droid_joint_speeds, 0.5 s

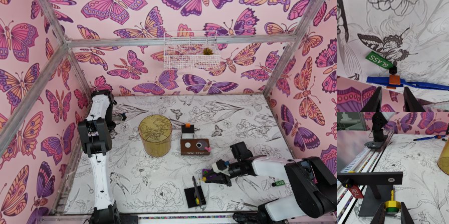R joints 16 86 26 -12 -72 -70, 159 -90 95, -17 94 -29, 98 17 -2, 21. L joints 8 144 130 -86 -17 59, 434 413 58, -20 26 -94, -79 -62 0, 31. Camera -117 66 887, 64 0 -77, -2 -100 -2

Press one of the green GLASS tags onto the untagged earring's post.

[0.00, 0.00, 0.00, 0.00, 0.00, 0.00, 0.88, 0.01, -0.01, -0.08, 0.07, 0.00, 0.01, 0.65]
